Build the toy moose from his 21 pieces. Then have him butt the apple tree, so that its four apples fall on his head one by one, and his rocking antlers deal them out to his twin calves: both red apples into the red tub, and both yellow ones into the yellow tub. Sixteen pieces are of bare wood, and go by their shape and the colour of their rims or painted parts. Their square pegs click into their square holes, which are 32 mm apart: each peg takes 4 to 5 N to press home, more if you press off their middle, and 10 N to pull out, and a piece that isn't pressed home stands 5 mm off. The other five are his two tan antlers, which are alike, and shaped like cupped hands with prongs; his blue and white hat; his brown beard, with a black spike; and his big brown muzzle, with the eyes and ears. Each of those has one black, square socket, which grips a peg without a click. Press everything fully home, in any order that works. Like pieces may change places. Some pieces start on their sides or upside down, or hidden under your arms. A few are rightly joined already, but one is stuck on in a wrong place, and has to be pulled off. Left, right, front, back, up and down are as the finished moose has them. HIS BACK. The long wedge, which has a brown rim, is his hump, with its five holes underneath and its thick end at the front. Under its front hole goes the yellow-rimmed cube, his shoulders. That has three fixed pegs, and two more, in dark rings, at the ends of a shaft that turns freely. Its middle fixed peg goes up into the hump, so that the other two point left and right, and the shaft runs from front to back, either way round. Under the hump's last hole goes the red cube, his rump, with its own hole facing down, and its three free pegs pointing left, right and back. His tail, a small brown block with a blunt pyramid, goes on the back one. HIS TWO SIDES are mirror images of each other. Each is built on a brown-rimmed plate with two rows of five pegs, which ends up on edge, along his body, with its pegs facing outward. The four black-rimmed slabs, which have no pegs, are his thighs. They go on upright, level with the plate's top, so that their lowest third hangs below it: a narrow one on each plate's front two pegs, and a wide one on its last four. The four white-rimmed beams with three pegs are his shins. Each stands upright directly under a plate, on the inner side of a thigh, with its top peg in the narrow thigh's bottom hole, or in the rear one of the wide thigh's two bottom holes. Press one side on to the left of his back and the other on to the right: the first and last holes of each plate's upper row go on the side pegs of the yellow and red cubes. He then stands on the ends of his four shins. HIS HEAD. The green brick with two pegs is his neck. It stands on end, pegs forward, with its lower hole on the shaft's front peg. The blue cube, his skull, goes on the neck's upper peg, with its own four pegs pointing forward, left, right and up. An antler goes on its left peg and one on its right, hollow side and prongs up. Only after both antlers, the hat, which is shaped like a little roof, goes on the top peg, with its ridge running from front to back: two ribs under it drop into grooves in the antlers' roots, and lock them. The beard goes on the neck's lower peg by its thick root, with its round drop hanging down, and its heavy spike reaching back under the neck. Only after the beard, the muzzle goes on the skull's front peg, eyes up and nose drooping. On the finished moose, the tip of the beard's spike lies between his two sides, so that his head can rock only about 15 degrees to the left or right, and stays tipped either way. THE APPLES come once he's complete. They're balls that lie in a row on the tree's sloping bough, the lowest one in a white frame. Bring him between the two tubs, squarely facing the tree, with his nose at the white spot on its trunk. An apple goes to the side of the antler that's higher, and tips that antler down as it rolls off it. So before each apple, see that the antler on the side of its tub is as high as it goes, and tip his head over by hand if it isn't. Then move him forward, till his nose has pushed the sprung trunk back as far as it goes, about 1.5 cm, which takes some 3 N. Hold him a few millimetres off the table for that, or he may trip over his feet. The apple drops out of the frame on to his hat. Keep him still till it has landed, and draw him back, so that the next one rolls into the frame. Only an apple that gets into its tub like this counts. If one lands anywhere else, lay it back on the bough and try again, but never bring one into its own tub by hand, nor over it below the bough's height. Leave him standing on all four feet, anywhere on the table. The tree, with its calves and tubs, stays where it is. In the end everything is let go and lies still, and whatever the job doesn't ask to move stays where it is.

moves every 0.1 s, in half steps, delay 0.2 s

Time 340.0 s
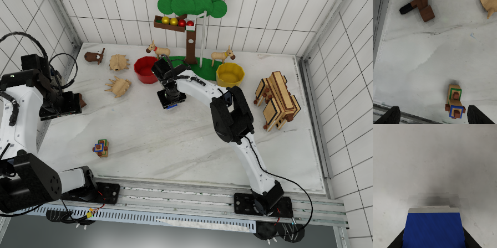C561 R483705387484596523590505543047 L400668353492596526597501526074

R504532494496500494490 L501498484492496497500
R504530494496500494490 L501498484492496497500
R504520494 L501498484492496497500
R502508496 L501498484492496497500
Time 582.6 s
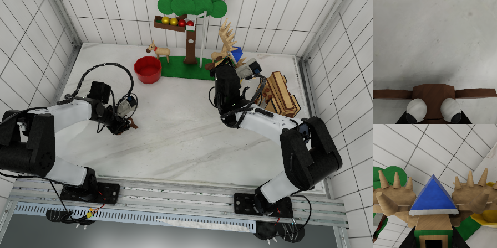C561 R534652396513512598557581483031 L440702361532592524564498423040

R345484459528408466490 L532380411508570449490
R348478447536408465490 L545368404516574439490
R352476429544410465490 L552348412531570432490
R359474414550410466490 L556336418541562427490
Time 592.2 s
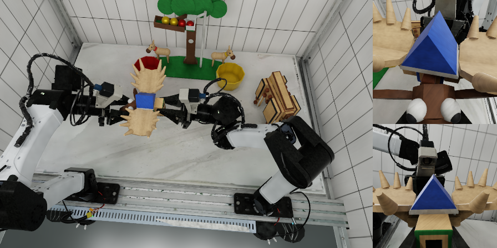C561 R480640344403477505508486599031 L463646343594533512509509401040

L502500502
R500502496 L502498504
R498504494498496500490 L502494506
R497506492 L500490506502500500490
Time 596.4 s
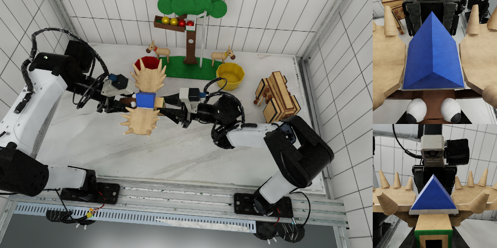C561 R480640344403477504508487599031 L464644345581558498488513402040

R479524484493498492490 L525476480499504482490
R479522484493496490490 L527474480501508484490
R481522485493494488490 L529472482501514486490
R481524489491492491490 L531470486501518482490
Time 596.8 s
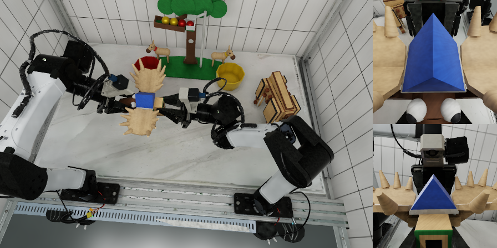C561 R479640343403477504507486599031 L464644344580559501491513401040

R481524491491488493490 L531470488500522476490
R481526489492490497490 L531472486500518472490
R479526487492492499490 L529474482498512470490
R479522486492494497490 L530468478498510472490
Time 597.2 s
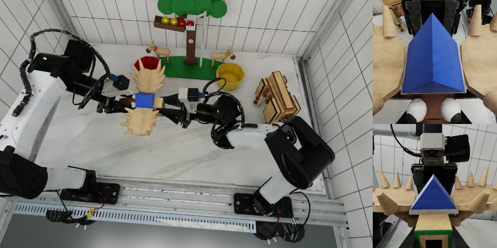C561 R479641344403478504507487599031 L464644345580561499489513401040

R481518483493494492490 L532464478500512474490
R487510485496496494490 L527466482500510478490
R489508487498496496490 L521472486501508482490
R493504488498498498490 L517476489501506484490
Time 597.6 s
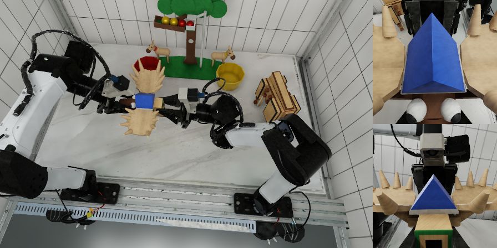C561 R479641344403478504507488599031 L464645345580560499490513401040

R493504490 L515478489501506486490
R497500492500500500490 L511482491501504490490
R500496494 L508486493501502492490
R502494496504502502490 L504490496502500496490
R504492496 L504490498
R504492496 L504490498
R502492496 L504490498
R502492496 L504490498
R502492496 L504490498
R502492496 L504490498
R504492496 L504492498
R502494496 L504492498
R502496496 L504496498
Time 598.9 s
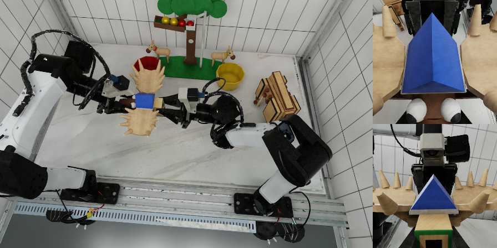C561 R479641344403477504507487599031 L464644344580560500490513401040

hold
hold
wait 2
R502500498500502500540
R502500498500500500540
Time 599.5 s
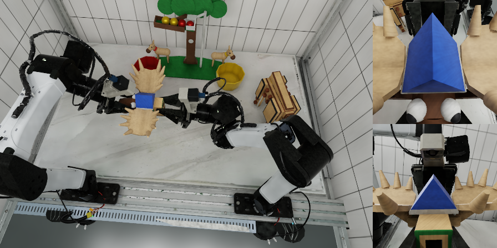C561 R479640344403477504507486599031 L464644344580560500490514401040

R500502500500500500538
R500508504498502500508
R500508504
R500508504
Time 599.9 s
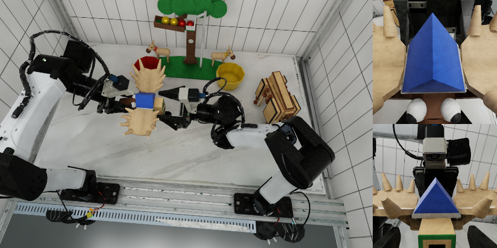C561 R479639343403476503507485599075 L464644344581559500490514402040

R502510506
R502510506
R502510506
R502510506
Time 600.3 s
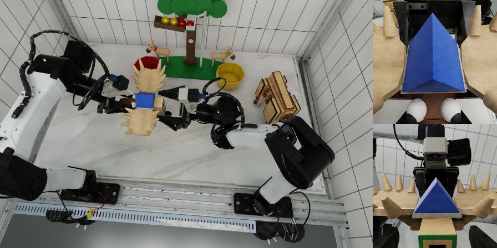C561 R479639343403476503507485599075 L464644344581559500490514401040

R502510506
R502510506
R527516506
R550522504
R571528509496502496500
R579522512496502496500
R577518538494512494500
R573520565489522491500
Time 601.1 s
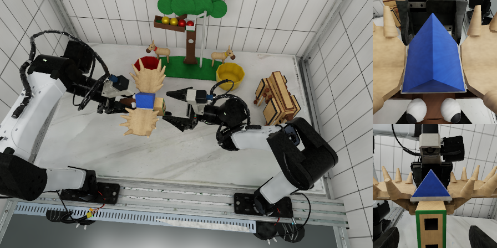C561 R488642345403477508511486598075 L464644344581559500490514401040

R581526594483536485494
R591534614476544480494
R603538619474550478493
R613540620472554478500
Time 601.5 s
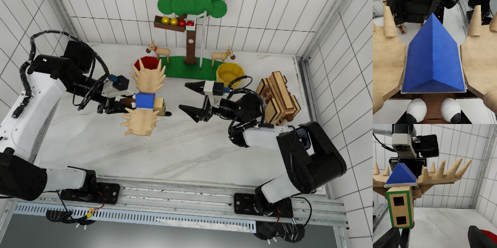C561 R504643360406483528530489595069 L464644344581559500490514401040

R624546609470556478494
R634550601466556478500
R644550584466556478494
R650550571464556479500
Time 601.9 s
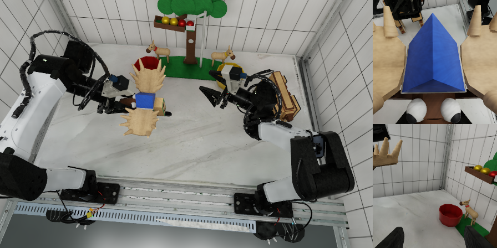C561 R521646374416494553554494584063 L464644344581559500490514401040

R656552549462554479495
R659554534462552481500
R661556512460552481500
R660558496459550483500
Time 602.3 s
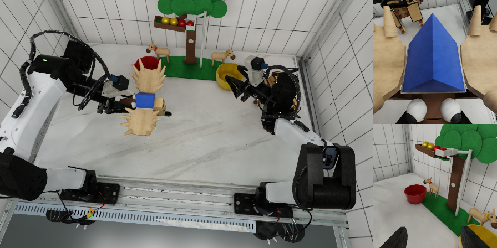C561 R546650384436510576577498564056 L464644344581559500490514401040

R657556474457548485500
R653552459455548487500
R634550442455544489500
R615546433457538493500
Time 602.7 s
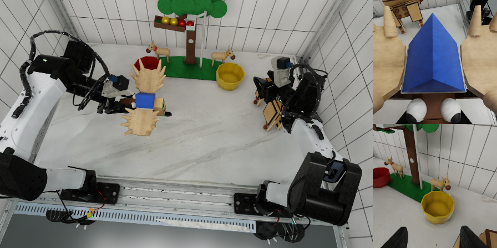C561 R573656382463529588592499539056 L464644344581559500490514401040

R582542440464528497500
R558536450470520498500
R530526468478510502500
R513514481486504501500
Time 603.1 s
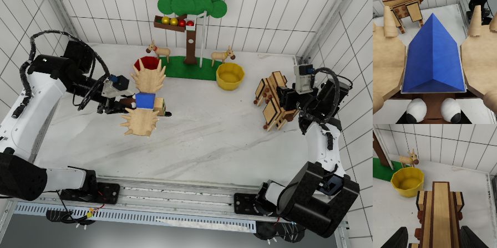C561 R590660373482545587598500520056 L464644344581559500490514401040

R505504492494500502500
R506500496
R504496498
R504496498
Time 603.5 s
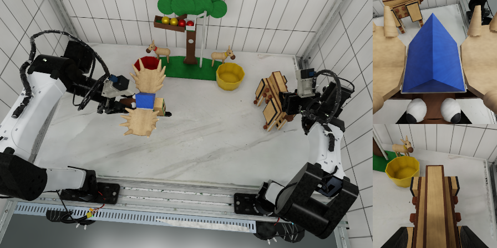C561 R591663371484550585598501518056 L464644344581559500490514401040

R504496500
R504496500
R504496500
R504496500
R504496498
R502496500
R498496500
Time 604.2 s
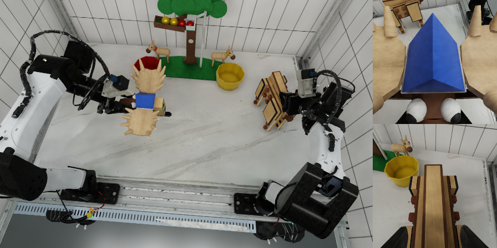C561 R591662371484550585598501518056 L464644344581559500490514401040

R496496500
R494498500
R496496502
R496496502
R496496502
R496498500
R496498500
R496500500
hold
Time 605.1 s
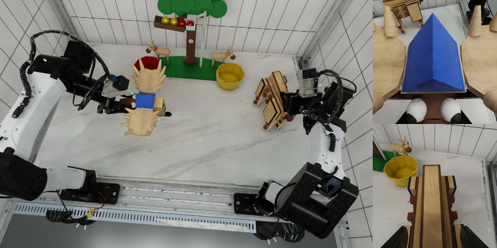C561 R592662371484550585598501518056 L464644344581559500490514401040

hold
hold
hold
hold
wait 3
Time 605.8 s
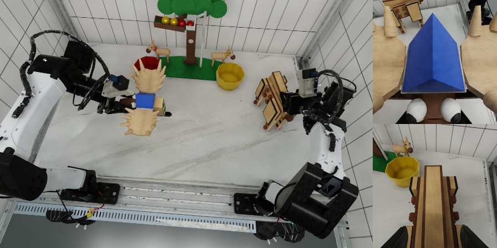C561 R591662371483550585598502519056 L464644344581559500490514401040

R497510520
R495518538
R497516536
R497512540
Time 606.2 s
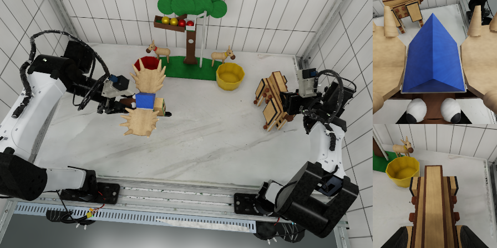C561 R591664372482551584598503520056 L464644344581559500490514401040

R503504542508506497500
R503502538508506497500
R505504536506506498500
R504502532506506498500
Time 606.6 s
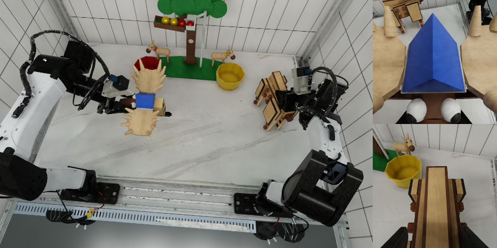C561 R589667377480551584598504521056 L464644344581559500490514401040

R502502528506506498500
R502500526504506498500
R502500526506506496500
R504502526504506496500
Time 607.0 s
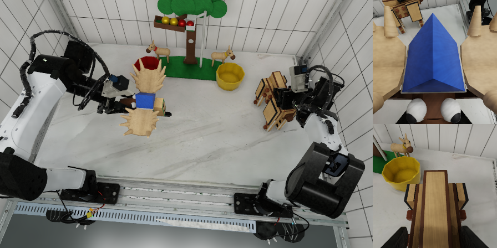C561 R589668380480550584598504521056 L464644344581559500490514401040

R504502522504506498500
R505498516504506498500
R505494514504504498500
R503494512504504498500
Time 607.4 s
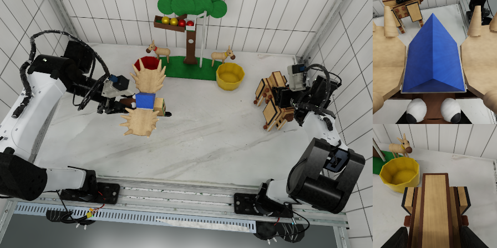C561 R589669382481550584598503520056 L464644344581559500490514401040

R503494510
R504496504
R504496500502504496500
R504496500
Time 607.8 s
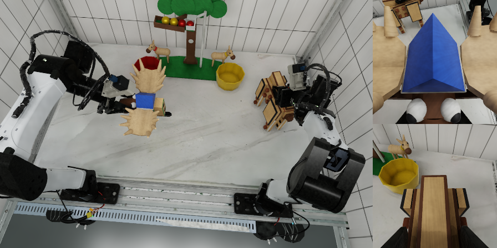C561 R589669383481550584598503520056 L464644344581559500490514401040

R504496500
R504496500
R504496500
R504496500
R500496500
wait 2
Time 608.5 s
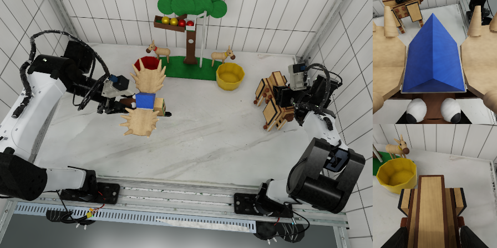C561 R590669383483550585598502518056 L464644344581559500490514401040

hold
hold
hold
R498500500500500500460
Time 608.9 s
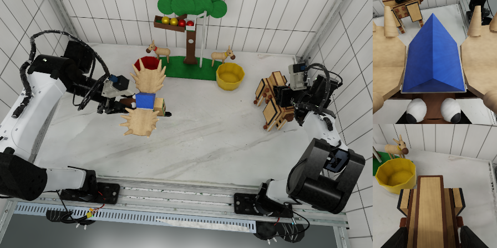C561 R590669383483550585598501518056 L464644344581559500490514401040

R500504500500500502460
R500504498498500502463
R502504498498500502470
R502504498498500502470
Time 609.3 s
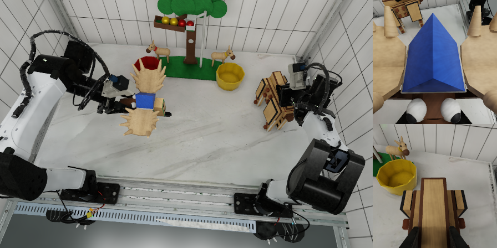C561 R589668383483550585598501519031 L464644344581559500490514401040

R502504498498500502470
R502504498
R502504498
R500504498
R500504500
R498504500
R500504500
R498504500
R500504500
R498504498
R500504500
R498504500
R500504498
R500504500
R500466502504500500490 L491504481495490492490
R498430506508498497490 L481508459491480485490
R483396509512492495490 L480508451491478481490
R465366513520484493490 L487496459494480478490
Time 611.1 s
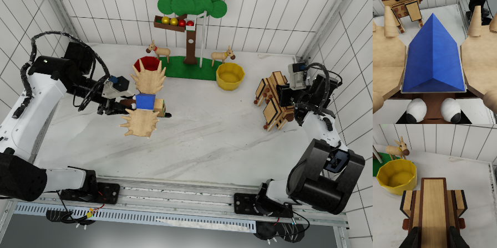C561 R589668382483551584598502518031 L463647342581558500493510401040

R419362512525466490490 L496492472496484478490
R378370509531450490490 L496500478493484480490
R347394493527438492490 L494502478493484480490
R334412478524430494490 L494500476495484480490
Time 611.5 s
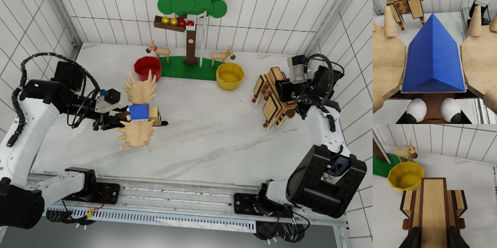C561 R581658383476552582596501528031 L461649335585552506504506400040

R335416462522430496490 L499498482497488482490
R340410454524428496490 L501496488499492484490
R345402441528428500490 L504496494499494486490
R349400431530428502490 L502498498499492488490
